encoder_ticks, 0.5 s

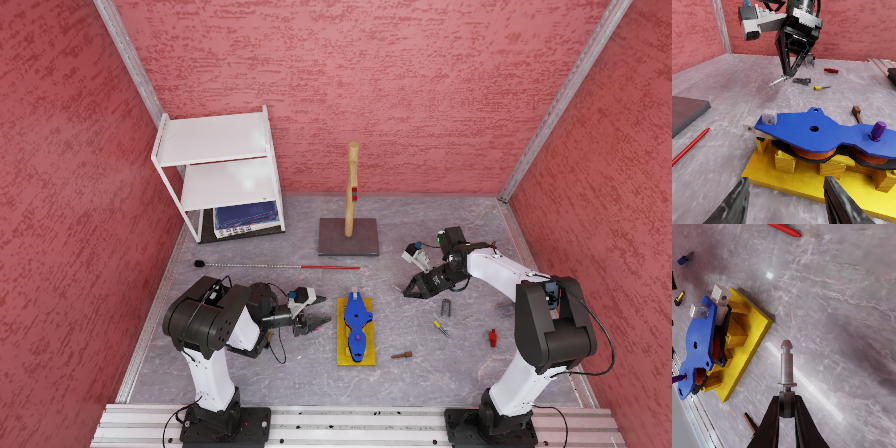R joints 10 101 63 -44 -38 -18, 311 -148 78, 2 61 -79, 52 -68 -52, 11. L joints -15 107 16 71 58 17, 260 86 80, 26 -95 -18, -97 -26 0, 54. Camera -116 57 901, 63 0 -77, 1 -100 1
2160,3199,2770,1551,1621,1839,11,1872,3262,2235,2857,2710,2240,54

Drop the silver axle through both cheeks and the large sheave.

2218,3201,2832,1478,1574,2173,0,1872,3262,2235,2857,2710,2240,53
